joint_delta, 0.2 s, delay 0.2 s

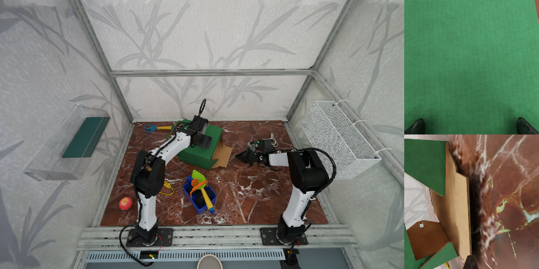R joints 5 111 53 9 -46 48, 407 -144 41, 39 76 -52, -22 -47 -85, 0. L joints -29 112 92 -35 -2 -2, 453 63 139, 52 -25 -82, -43 -90 0, 84. Camera -133 63 882, 65 0 -76, -1 -100 -1

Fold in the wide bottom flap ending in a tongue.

R517548536468492467500 L501509508497501499501
